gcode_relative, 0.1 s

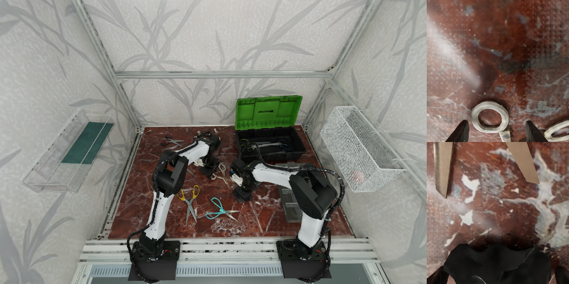R 249 -96 14, 2 1 -100, 63 -77 1, 91. L 363 69 19, -7 -16 -98, 87 -50 2, 48. Camera -111 52 879, 63 1 -77, 0 -100 -1

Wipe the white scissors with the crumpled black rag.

T1 G91 G1 X1.2 Y1.6 Z2.3 A0.5 B-0.4 C0.0 S92.8
T2 G91 G1 X-9.1 Y8.0 Z12.0 A0.8 B-3.4 C-6.4 S49.2
